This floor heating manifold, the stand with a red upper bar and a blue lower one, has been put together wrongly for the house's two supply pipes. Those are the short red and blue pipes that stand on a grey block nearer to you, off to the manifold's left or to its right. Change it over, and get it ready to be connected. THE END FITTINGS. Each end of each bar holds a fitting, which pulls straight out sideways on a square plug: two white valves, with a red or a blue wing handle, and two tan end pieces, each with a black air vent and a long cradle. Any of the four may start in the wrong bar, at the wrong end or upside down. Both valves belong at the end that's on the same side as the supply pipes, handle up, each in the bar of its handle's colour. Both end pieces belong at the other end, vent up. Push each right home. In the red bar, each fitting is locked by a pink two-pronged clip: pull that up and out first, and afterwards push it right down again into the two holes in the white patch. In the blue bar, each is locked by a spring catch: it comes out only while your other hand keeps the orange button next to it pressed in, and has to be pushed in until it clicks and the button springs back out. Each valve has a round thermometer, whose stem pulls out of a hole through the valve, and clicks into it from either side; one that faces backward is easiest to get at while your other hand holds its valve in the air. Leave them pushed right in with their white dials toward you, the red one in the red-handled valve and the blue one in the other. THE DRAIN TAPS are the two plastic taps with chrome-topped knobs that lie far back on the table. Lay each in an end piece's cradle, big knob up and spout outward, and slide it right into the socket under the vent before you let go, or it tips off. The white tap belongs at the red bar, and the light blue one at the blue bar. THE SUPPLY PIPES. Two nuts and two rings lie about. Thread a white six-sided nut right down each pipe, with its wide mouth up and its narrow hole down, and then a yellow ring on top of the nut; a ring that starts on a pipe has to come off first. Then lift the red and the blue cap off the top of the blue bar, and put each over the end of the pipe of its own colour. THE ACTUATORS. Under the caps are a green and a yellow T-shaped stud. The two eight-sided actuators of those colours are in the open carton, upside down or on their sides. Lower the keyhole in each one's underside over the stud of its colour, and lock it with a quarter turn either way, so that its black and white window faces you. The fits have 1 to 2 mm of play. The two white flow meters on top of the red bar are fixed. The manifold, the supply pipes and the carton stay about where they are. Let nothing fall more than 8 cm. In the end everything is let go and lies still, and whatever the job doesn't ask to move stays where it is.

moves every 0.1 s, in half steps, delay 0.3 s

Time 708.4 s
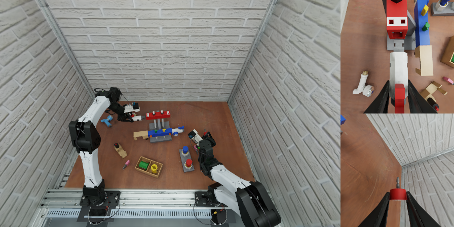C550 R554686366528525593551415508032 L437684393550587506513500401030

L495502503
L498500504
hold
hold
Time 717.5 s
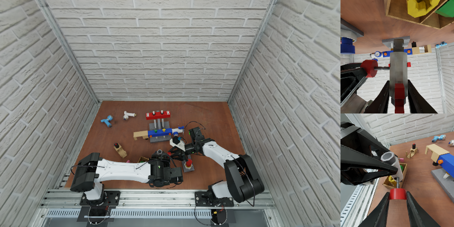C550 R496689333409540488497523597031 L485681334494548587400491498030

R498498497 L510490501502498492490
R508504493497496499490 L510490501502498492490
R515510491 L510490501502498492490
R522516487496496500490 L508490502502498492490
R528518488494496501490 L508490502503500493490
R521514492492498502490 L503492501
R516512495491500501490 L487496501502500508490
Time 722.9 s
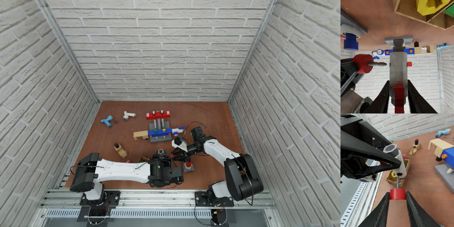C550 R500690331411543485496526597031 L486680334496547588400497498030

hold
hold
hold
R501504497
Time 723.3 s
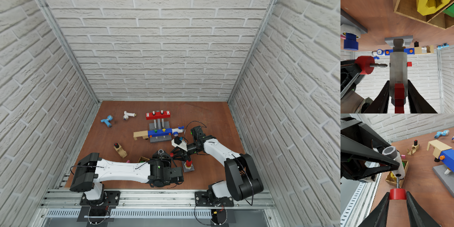C550 R500689332411543486496524597031 L486680334496547588400497498030

hold
hold
hold
hold
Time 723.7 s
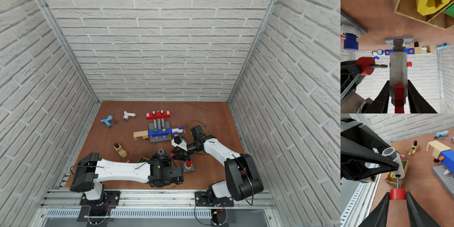C550 R500689332411543486496524597031 L486680334496547588400497498030

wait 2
R497502499498502501490
R493502500499502503490
R493502500
R495504499
R498502497
R499504494
R490502495
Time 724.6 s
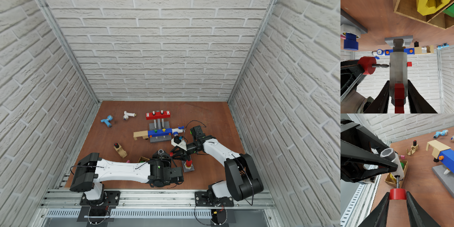C550 R499689333411543486497525597031 L486680334496547588400497498030

R482500497
R467494504504502502490
R460492510504504502490
R459490513507504503490
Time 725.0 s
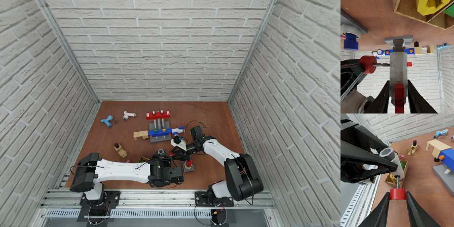C550 R498689332411543485497526596031 L486680334496547588400497498030

R463490513507506503490
R471492506507502503490
R477496500507500503490 L504502500
R486496499507498503490 L504502500
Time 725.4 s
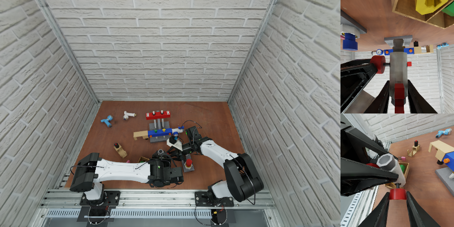C550 R492689332411544485497527596031 L486680334495547588400495498030

R491496501505498504490 L504502500
R494496501505498504490 L504502500
R494496501505498504490 L504502500
R494496501505498504490 L504502500
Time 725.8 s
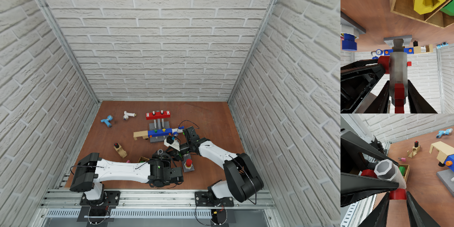C550 R490689332411544485498527596031 L486680334495547588400495498030

R494496501506498506490 L504502500
R494496501505498504490 L504502500
R494496501505498504490 L504502500
R496496500 L504502500
R496496500 L504500500
R496496500 L504502500
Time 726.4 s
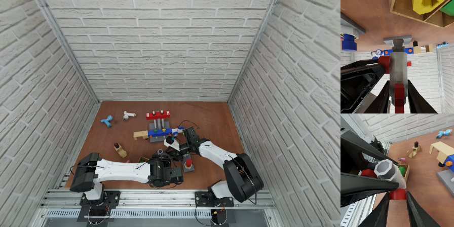C550 R490689332411544486498527596031 L486680334495547588400494498030

R497496499 L504500500
R497496499 L504500500
R497496499 L504500500
R497496499 L504500500
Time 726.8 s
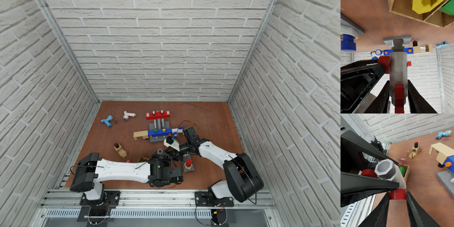C550 R490689332411543486497526597031 L485680334495547588400494497030

R499496498 L504500500
L504500500
L504500500
L504500500
R499496498501500502518 L504500500
R499496498501500502518 L504500500
R499496498501500502517 L504500500
R507504500 L491500501501500509490
R506504499 L491500501501500509490
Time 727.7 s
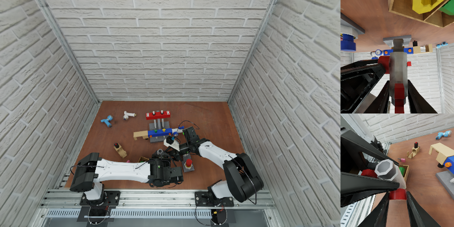C550 R489689332410542486496523597048 L487680334497548588400499497030

R506504499 L491500501501500509490
R506504499 L491500501502500508490
R506504499 L491500501501500509490
R523496495496500498500 L491502501501500509490
R541490491493496497500 L491502501502500508490
R562482486491494496500 L491502501501500506490
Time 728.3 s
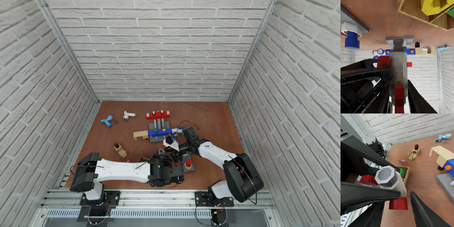C550 R489688332410542486496524597049 L487679334497548588400499497030

R571472483491492496500 L491502501501500506490
R583466487493504492500 L493502500501500506490
R594464490493514485500 L494502501
R613466504496542474500 L507506508489498493490
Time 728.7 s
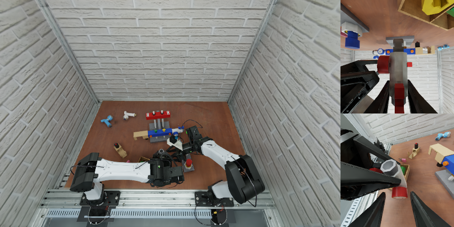C550 R496686332410542485496527596049 L487679334497548588400499497030

R626466519496564463500 L519508516476494480490
R637472529498582454500 L543522521447488459490
R643476535494592455500 L559534525425482442490
R644478537493594457500 L562558514407476439490
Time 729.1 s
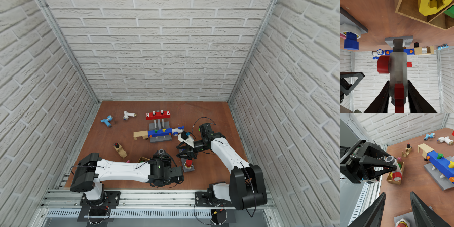C550 R512678335411546504517524596049 L487680334496550586400499497030

R647474535492596460500 L555578495395476442490
R636474528494586466500 L547590477390476450490
R628472523496578470500 L535590465386474454490
R595478517498556478500 L532578460387474456490
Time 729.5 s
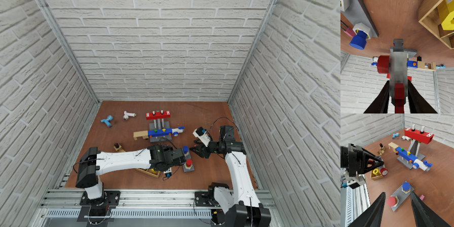C550 R533670341432558545562513578049 L493685341502578563404519479030

R567480513501538483500 L534566460389474455490
R542490507499522487500 L534554460392474453490
R530494507498514489500 L536546462395474449490
R525496506498510489500 L532534464402476450490
